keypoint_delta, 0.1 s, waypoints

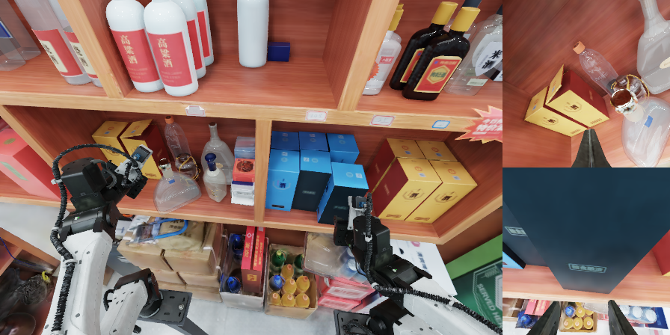R 287 608 344, 5 48 88, 100 -2 -5, 45. L -327 453 433, 4 28 96, 75 62 -22, 0. Camera 734, 0 73 68, 100 0 0

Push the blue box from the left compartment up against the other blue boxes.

R502498500504486510513488503 L501503500498501500498502500
